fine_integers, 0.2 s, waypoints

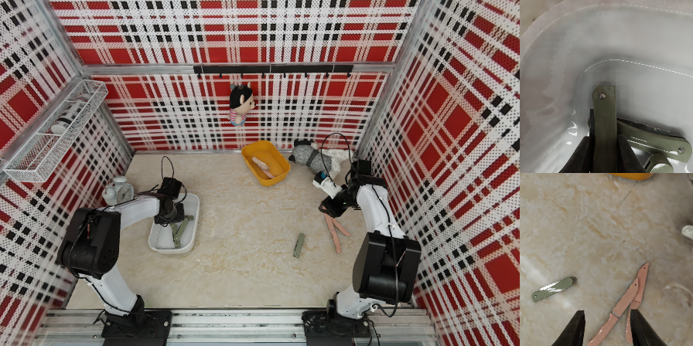R 346 -307 157, 34 35 -87, 70 -71 -1, 42. L 366 279 35, 31 19 -93, 24 -96 -12, 22. Camera -120 -73 902, 64 0 -77, 0 -100 0
34649,-30702,15660,-26464,-10857,-6875,4179,36551,27869,3468,-29239,-3229,-5020,2168

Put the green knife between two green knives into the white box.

34648,-30701,15664,-26444,-10852,-6886,4226,37337,27789,3839,-29265,-3331,-5496,861
